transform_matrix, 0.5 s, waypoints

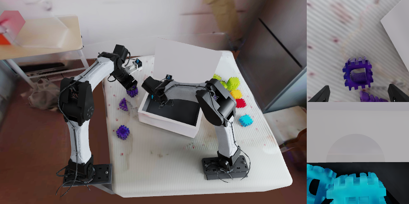R 365 -76 35, 50 -21 -84, -38 -92 1, 62. L 430 111 95, 19 -27 -94, -80 -59 1, 79. Camera -172 22 865, 53 -3 -85, -7 -100 -1
right matrix: 0.779 -0.385 0.495 0.365 -0.320 -0.923 -0.213 -0.076 0.539 0.008 -0.842 0.035; gripper: 0.062
left matrix: 0.562 -0.804 0.193 0.430 -0.757 -0.595 -0.272 0.111 0.334 0.007 -0.943 0.095; gripper: 0.079

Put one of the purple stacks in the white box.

right matrix: 0.790 -0.384 0.477 0.357 -0.304 -0.922 -0.240 -0.082 0.532 0.045 -0.846 0.064; gripper: 0.061
left matrix: 0.593 -0.777 0.210 0.439 -0.730 -0.629 -0.266 0.106 0.339 0.004 -0.941 0.033
